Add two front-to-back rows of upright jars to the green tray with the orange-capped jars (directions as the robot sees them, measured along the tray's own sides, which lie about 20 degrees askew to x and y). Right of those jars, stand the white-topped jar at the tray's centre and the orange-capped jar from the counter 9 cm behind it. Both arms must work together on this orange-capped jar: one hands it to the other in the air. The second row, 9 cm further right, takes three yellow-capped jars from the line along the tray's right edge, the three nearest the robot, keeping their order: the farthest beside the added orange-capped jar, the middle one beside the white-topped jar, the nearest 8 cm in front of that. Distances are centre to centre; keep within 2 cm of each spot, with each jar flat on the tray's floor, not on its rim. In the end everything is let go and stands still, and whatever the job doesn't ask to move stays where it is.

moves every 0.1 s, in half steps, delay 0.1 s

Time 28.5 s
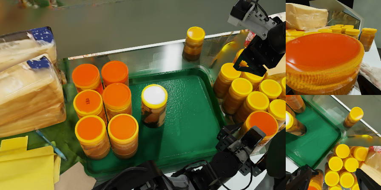C558 R559623356467588535562492578081 L575665323577506564564499423082

L506502517499502504472
L507502511499504504485
L503502507499504504485
L501502504499502504485
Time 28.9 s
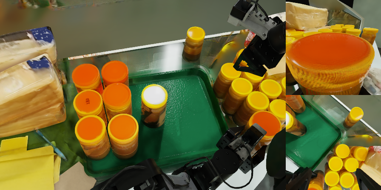C558 R559623356467588535562492578081 L576665324577506563563499423060

L499502504
hold
hold
hold
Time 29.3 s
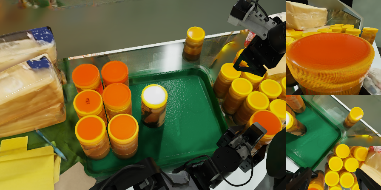C558 R559623356467588535562492578081 L576665325578507562563499422060

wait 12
L498502500500500500527
L498502500500500500526
L500500498500500498519
L503486494501500492500
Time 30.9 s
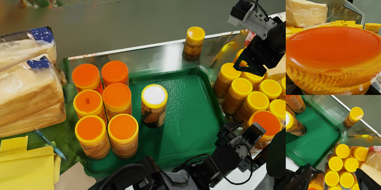C558 R559623356467588535562492578081 L576667325577511563563501422085

L505484493501500492500
L505484491501502492500
L511484495501502492500
L514484502501500492500
L515484506501500492500
L517484508501500492500
L515492508501500494500
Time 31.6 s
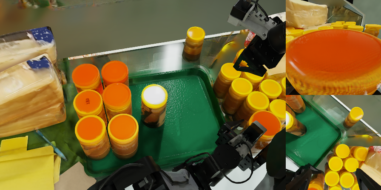C558 R559623356467588535562492578081 L576666326577509563563501422086

L512504504
L510510501
L508508501498502498460
L508504501498502498460
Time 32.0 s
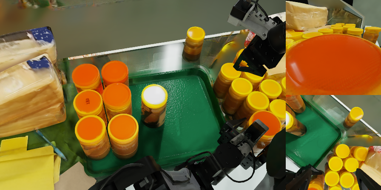C558 R559623356467588535562492578081 L577665326577508563563501422076

L508502501498500498477
L508502501498500498485
L506502501498500498485
L504502503498500498485
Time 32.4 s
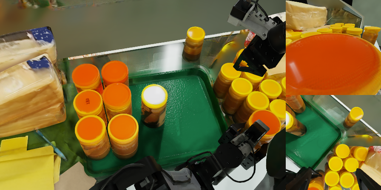C558 R559623356467588535562492578081 L578665326578508562563500422060

hold
hold
hold
hold
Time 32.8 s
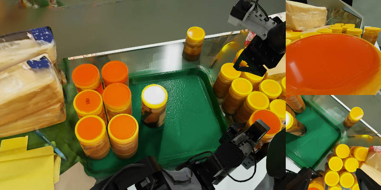C558 R559623356467588535562492578081 L578665327578508562563500422060

L500474500503500492490
L502448500506500487490
L504422501509500481490
L506396503514500476490
L504368503514500472490
L504338503516500470490
L504340503516500470490
L504342501518500470490
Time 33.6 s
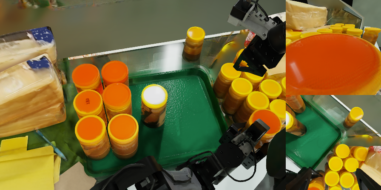C558 R559623356467588535562492578081 L578665327578508562563499422060

L502342500518500470490
L502342500518500470490
L502342502518500470490
L502342502518500470490
L502344500518500470490
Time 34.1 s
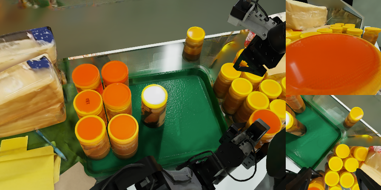C558 R559623356467588535562492578081 L579665327578508562563499422060

L502350500518500470490
L502342500518500470490
L498368500513500480490
L496402497507500491490
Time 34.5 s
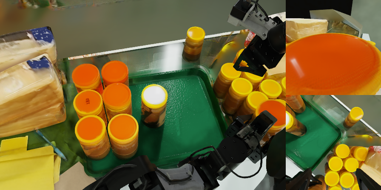C558 R559623356467588535562492578081 L579650327578499563563497422060

L492460497500500502490
L492512499494500513490
L490552499491508521490
L486574498490516525490
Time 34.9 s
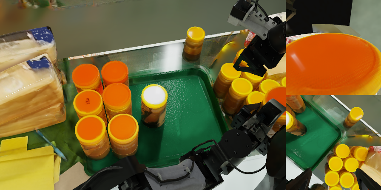C558 R559623356467588535562492578081 L579638327578493562562496422060

L474578496490532525490
L462576495492544525490
L457568490493552521490
L458554482495556518490
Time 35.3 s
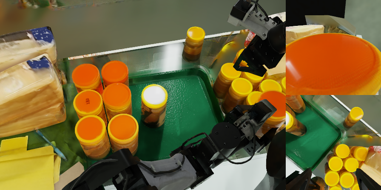C558 R559623356467588535562492578081 L576645328585502553553497415060

R511500481498498500511 L464538471498562512490
R521500465496498501511 L469530459499566510490
R533502440492494501506 L472524456499564508490
R536500420490492503500 L472524456499560508490
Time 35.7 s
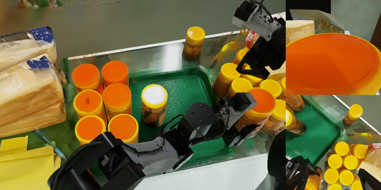C558 R563623354468588535563492577092 L570648330595505531531497405060

R524498415489488505500 L475524460499552508490
R514496405489486505500 L481524465499544508490
R503494397491484507500 L484522469499538506490
R496496398491486507500 L487522476499530506490
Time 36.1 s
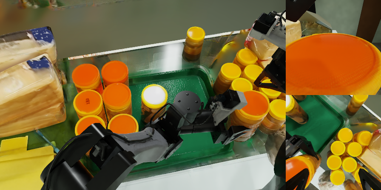C558 R571625345468590529562497578092 L566648327599505510510497401060

R475500408493488505500 L490526482499522508490
R455504421495488505500 L494532487497514508490
R447506432497490504500 L495536491495510509490
R453502445499492504500 L495538493495508509490
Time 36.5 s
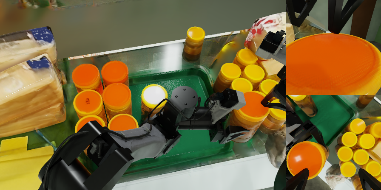C558 R571626333466590525560501580092 L565646325600503501501499400060

R460502456500494502500 L497536495495506509490
R468500471 L496536499495504509490
R469502477 L496532501495502507490
R471502480 L498528502495500505490
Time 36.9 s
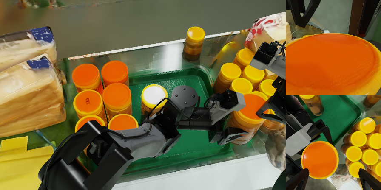C558 R567627327465591524559502581092 L565647324600505498499498400060

R469504479 L500522500
R470502482 L500520500
R470500482 L502520500
R472502482 L502518500
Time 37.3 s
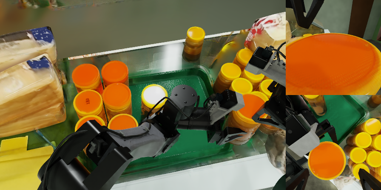C558 R564628325464591523557502582092 L564648324600506498499498400060

R478500487 L500518500
R481500491 L500514498
R485498494 L500506498
R485498494
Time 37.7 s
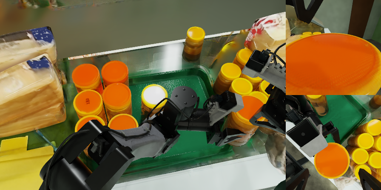C558 R563628324464591523557501582092 L564650324600507498499496400060

R485498494
R485498494
R487498494
R492498497
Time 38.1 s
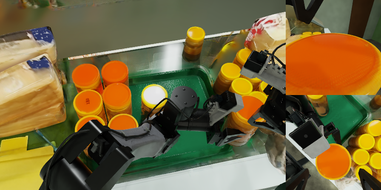C558 R562628323464590523557501582092 L564650324600507498499496400060

R496500499
hold
hold
hold
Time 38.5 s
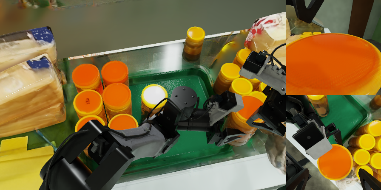C558 R561628323464590524557501582092 L564650324600507498499496400060

hold
R491520509
R484540516
R486552514
R498548514
R506534513507504497500
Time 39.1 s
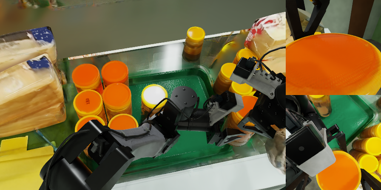C558 R558635324462590521556504583092 L564650324600507498499496400060

R508522511507502497500
R507512511507502497500
R507506509
R505502505504500499466
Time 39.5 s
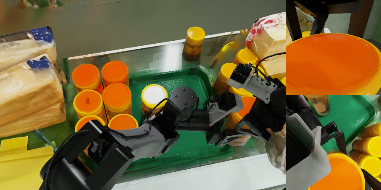C558 R559640325463590522557503582092 L564650324600507498499496400060

R504498503502500498466
R504498501502500498482
R502498498500500500486
R502498498500500500486
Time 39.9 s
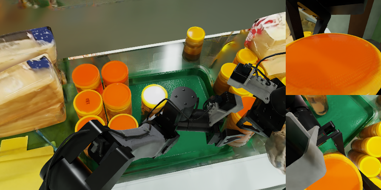C558 R559640325464590523557502582073 L564650324600507498498496400060

R502498498500500500486
R500490502504500501490 L500512500500500500533
R497482506506500501490 L500528500500500500533
R497478506508500501490 L476530499498492502522
R497472508508500503490 L452542497490482511500
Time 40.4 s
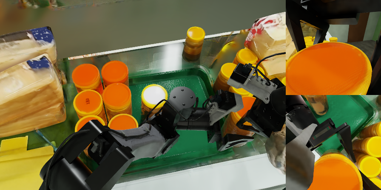C558 R559640325464590523557502582073 L564647324600502498498502400091

R496472512508500503490 L427546490483470518500
R496472516508500501490 L414520494485462518500
R495472520508500501490 L417494500490460513500
R485472534508502501490 L420484497492458515500
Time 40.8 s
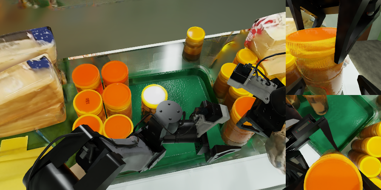C558 R559640325464590523557502582073 L555650319600506508508499400091

R477472549510504501490 L421494487487456520500
R476476555510504503490 L430506482484458524500
R475480575510508501490 L435518477480458527500
R471482593510512501490 L438536469475460533500
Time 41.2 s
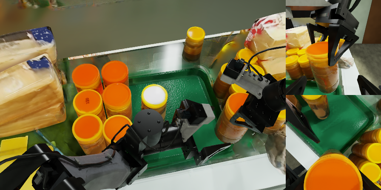C558 R555639328463590523557503582073 L543638317596504527527502404091

R464480608512512500490 L435552462470460538500
R464480612512516500490 L428556466468460540500
R468480615512518498490 L424558467468458540500
R468480615512518498490 L420566468466458540500
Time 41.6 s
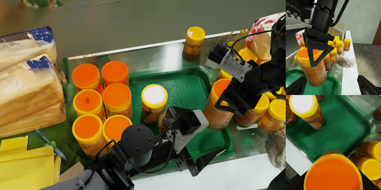C558 R547639339462590523558504581073 L535630310590508542542501409091

R467478617514518498490 L411574475462458541500
R467478617514518498490 L404578482460458543500
R465478616514518498490 L397578485460458543500
R463476616516518498490 L393584487458462542500
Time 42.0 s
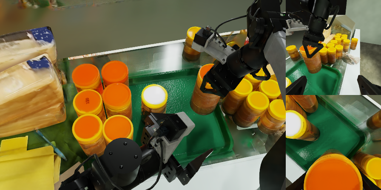C558 R540640351463590524563505578073 L524624307581514557558498418091

R460476613516518498490 L389590488457464544500
R458476611518518499490 L384594492455464544500
R471474593518514499490 L406596493460472541500
R462476581520516501490 L401588498460470539500
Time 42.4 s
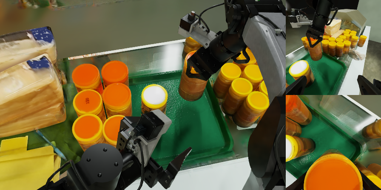C558 R533640362465590526566505575073 L511622305571524566569495427091

R451474574520516501490 L397578497460470537500
R435474576522516501490 L385562496460466537500
R443472573524514501490 L406548495466472529500
R442470565528514504490 L406540491466474527500
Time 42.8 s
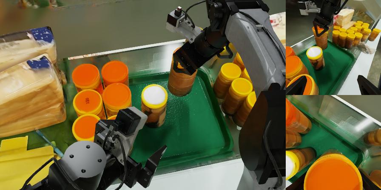C558 R524641366466590527570505572073 L499624306560536572578494437091

R440468554530516504490 L400544490464472529500
R429470546530516504490 L387544488461468531500
R440470538528514504490 L405540484466474527500
R439464532529514506490 L404542482466476527500
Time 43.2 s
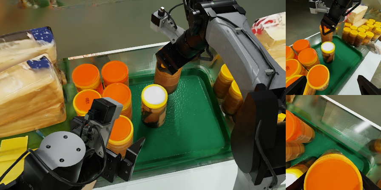C558 R514644368466589529572504569073 L487622308549543576585494448091

R443456532533516507490 L400544480462474529500
R441452532536518505490 L396540479462474529500
R443440532537516507490 L411538473464478525500
R461444535533514507490 L428542469466484523500
